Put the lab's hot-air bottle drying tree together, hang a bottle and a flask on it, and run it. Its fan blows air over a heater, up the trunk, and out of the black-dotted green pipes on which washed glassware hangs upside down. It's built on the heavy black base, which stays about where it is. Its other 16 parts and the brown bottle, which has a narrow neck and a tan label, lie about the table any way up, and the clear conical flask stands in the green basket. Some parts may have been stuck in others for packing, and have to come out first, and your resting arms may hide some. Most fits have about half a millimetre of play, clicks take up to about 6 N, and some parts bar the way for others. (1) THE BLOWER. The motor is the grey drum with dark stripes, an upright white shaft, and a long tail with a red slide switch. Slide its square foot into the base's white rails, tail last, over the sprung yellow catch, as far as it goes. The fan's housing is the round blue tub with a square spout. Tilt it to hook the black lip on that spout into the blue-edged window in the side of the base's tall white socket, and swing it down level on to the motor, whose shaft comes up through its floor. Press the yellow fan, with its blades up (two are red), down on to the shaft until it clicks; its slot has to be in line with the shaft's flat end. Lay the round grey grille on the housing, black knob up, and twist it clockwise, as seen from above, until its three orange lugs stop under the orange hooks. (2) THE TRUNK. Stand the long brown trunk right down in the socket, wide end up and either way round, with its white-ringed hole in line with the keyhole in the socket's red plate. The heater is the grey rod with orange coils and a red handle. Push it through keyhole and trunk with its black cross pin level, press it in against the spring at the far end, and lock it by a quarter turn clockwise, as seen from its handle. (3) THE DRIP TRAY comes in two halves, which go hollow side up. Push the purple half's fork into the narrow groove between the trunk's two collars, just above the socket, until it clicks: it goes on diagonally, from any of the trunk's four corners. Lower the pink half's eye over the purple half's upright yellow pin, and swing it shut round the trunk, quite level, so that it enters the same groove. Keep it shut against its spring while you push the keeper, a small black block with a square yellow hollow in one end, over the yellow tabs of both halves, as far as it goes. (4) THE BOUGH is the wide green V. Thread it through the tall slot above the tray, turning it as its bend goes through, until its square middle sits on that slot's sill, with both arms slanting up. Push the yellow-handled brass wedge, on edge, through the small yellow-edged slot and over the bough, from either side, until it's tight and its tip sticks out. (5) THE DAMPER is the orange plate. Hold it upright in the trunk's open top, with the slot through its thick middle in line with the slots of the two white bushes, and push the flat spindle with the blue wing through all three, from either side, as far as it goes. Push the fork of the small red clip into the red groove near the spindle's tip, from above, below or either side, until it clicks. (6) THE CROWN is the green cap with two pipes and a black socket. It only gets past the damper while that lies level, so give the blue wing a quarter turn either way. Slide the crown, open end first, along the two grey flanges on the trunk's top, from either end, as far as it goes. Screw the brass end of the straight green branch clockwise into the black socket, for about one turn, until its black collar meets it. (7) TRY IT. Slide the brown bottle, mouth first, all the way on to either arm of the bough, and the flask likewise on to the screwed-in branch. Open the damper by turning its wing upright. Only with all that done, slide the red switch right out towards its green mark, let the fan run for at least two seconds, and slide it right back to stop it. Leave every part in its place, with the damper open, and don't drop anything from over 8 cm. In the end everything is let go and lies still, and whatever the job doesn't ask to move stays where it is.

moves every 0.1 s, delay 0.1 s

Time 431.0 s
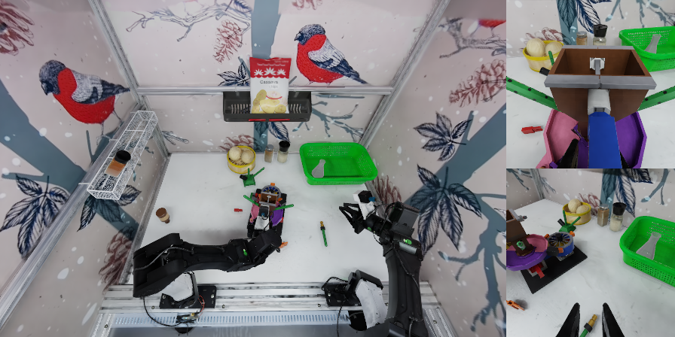C550 R584668350447538576582499558021 L512687351519532593598498481024

L502506494498503503500
L500504487498502502500
L497501481498502502500
L495498477
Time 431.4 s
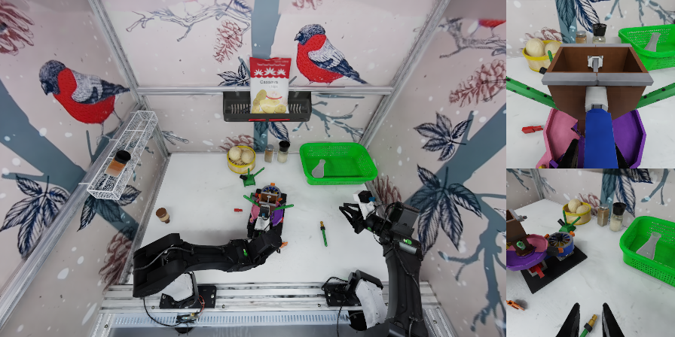C550 R584668350447538576582499558021 L512688349520533592598500478024

L492494479
L489495483
L489498486
L490498488
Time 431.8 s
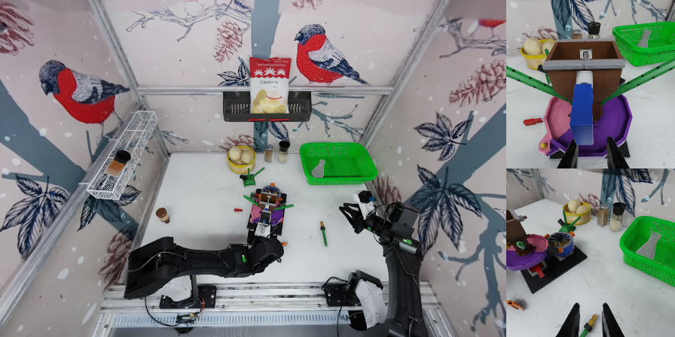C550 R584668350447538576582499558021 L512686343522533592597500477024

L491498489
L492497489
L492496490
L493495491
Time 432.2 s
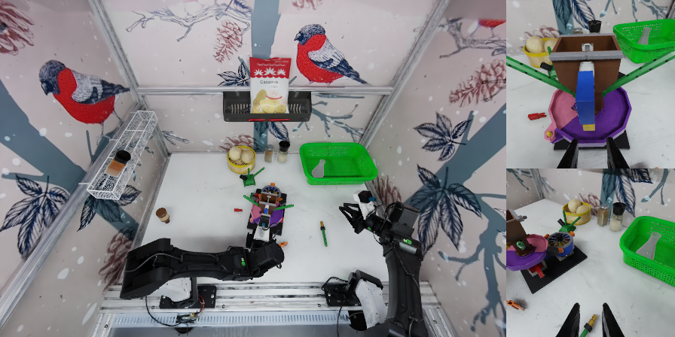C550 R584668350447538576582499558021 L511686340521534592597501477024

L494494494
L495495496
L496495498
L497494498
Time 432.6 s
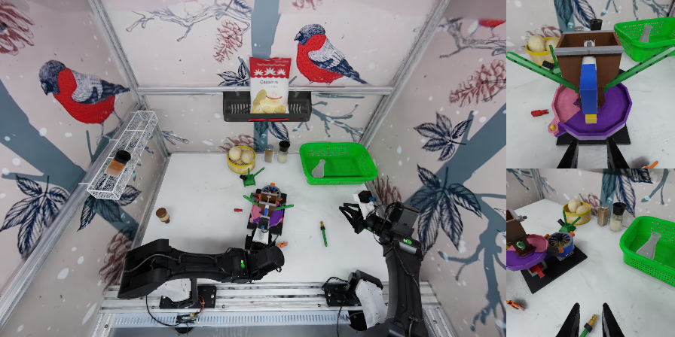C550 R584668350447538576582499558021 L510686339520534592597502478024

L497494498
L498494499
L498494499
L499496500
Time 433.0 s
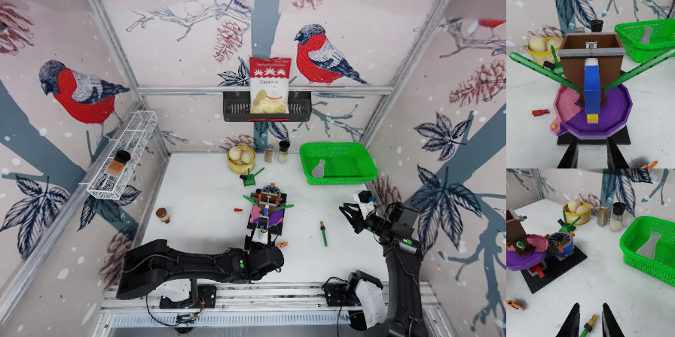C550 R584668350447538576582499558021 L509685338520533592598500479024

hold
hold
hold
hold
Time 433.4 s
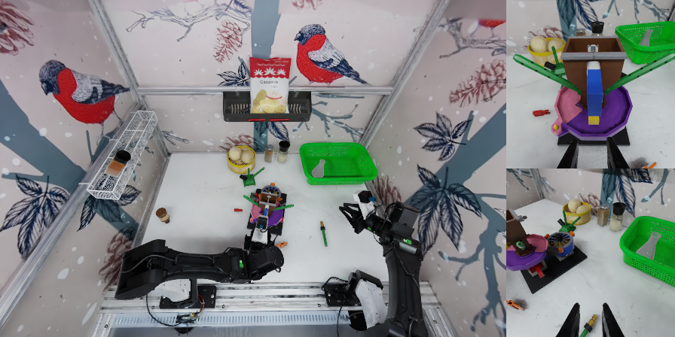C550 R584668350447538576582499558021 L509684338520534592598500479024

R491506499500492498500 L501499494494502498500
R482512497500484496500 L502497489488505495500
R476521496499477495500 L503496486483506493500
R473526495498474494500 L502499485479507492500
R473527494499473494505 L500504485477506492500
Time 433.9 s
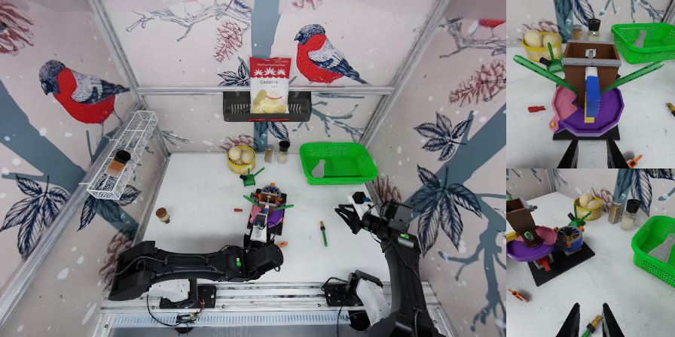C550 R578676351435544562569498573022 L510679335528542586596487475024

R472526493501472494505 L498506485475505492500
R472525492502472494505 L496505488474502491506
R472523492503471495500 L496502490473500490506
R472523491503471496500 L496501490473499490505
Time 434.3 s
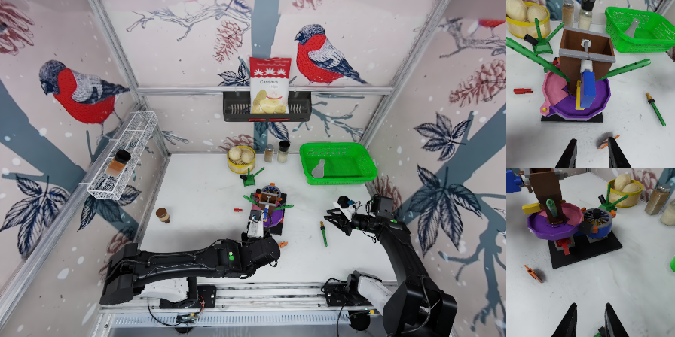C550 R570687349424550541546498589027 L510676333534556575593471480030

R472523490502472498500 L496500490473499489500
R470523487502472499500 L496498491473498488500
R470522485501472500500 L496496491473497487500
R470521484501473501500 L497493492473497486500
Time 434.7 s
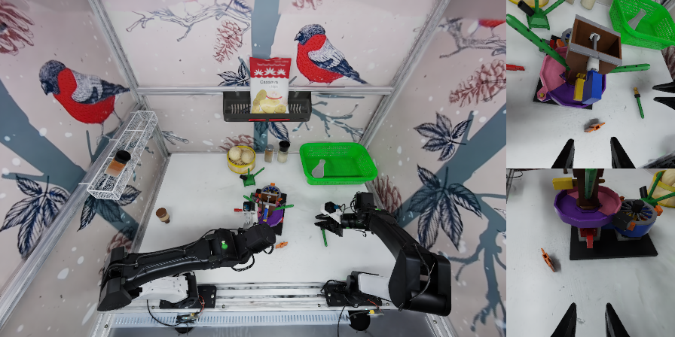C550 R561697347417553517518497598027 L508672332539567563589455493031

R470520483501473502500 L497492492473497486500
R469520480500474502500 L497490492474496486500
R468519479499474503500 L498489492474497485500
R467519477497474503500 L499488492474497485500
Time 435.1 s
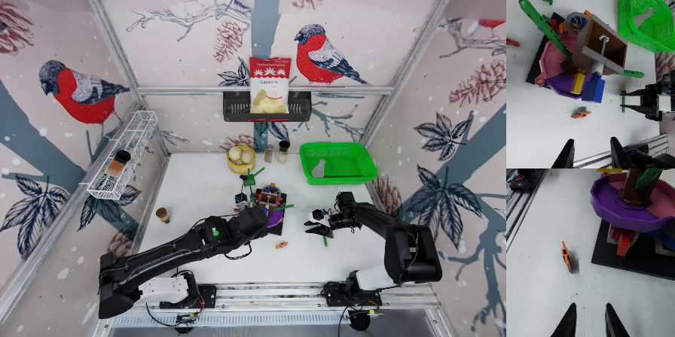C550 R551705342416554494490497599027 L507666333546573550581442511031

R467519477496474503500 L498487494475497484500
R477511482496482503500 L501492492481499489500
R489503487497491503500 L501492492481499488500
R497496491497497503500 L501490493479499487500
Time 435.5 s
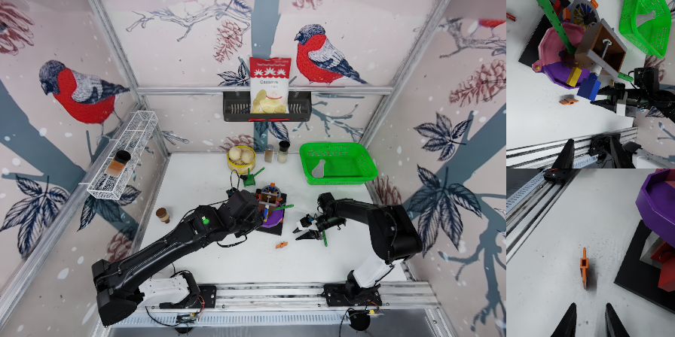C550 R543710338418553478472496596027 L505661333553575540572435526031

R499495493496499502500 L498484498477497485500
R499495493495499502500 L499481498476498483500
R499495493495500502500 L499484496475499483500
R499496494495500502500 L500489494474501484500
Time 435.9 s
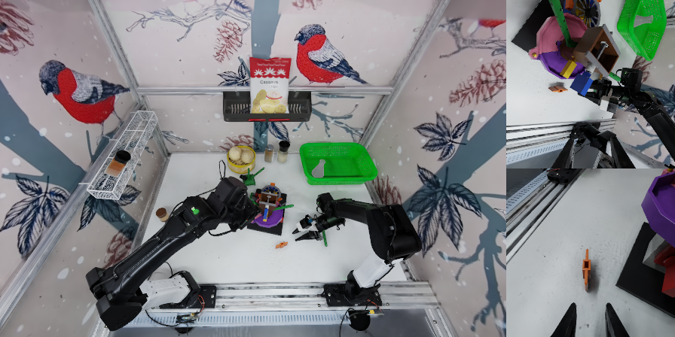C550 R543710337418552477471496596027 L502654336561572533559431542031

R499497496496500502500 L502494492479502488500
R500498497 L503494491481504488500
L502494491482504488500
L501493494483503488500
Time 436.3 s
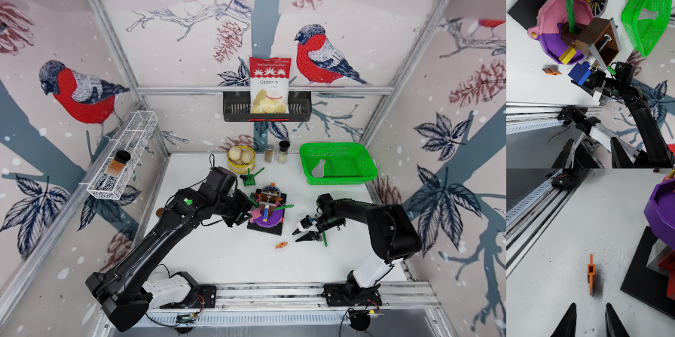C550 R543708336417550475471499596027 L500651335569570521550434556031

R501502501 L503495494486503490500
R501502501 L503496492486504491500
L501496492485504490500
L499495494484503489500
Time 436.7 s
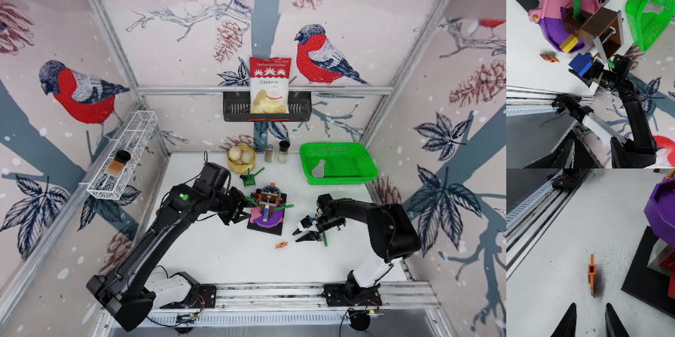C550 R543709336417550475471500596027 L499649335573566514545437563031

L500495493485503490500
L503496493489504492500
L505497494492504494500
L505499496494504495500
